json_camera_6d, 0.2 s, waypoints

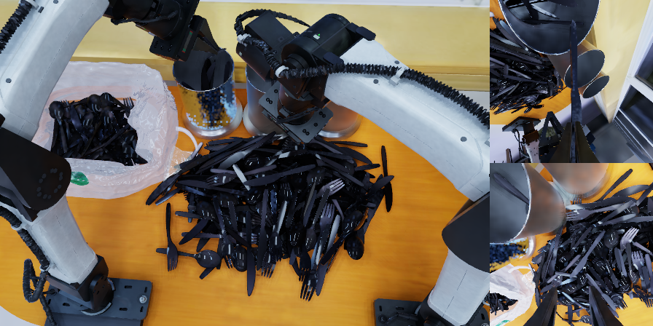R 82 -69 630, 4 19 98, 73 66 -16, 34. L -57 -195 599, 60 19 78, 38 -92 -8, 4. Camera 729, -3 -47 -88
{"right": {"position": [0.082, -0.069, 0.630], "rotation": [0.679, -0.725, 0.112, 0.733, 0.662, -0.157], "gripper": 0.034}, "left": {"position": [-0.057, -0.195, 0.599], "rotation": [-0.701, -0.344, 0.624, 0.384, -0.920, -0.076], "gripper": 0.004}}

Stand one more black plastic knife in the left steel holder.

{"right": {"position": [0.055, -0.022, 0.622], "rotation": [0.500, -0.866, -0.012, 0.863, 0.500, -0.071], "gripper": 0.035}, "left": {"position": [-0.067, -0.213, 0.629], "rotation": [-0.761, -0.120, 0.637, 0.219, -0.973, 0.078], "gripper": 0.000}}
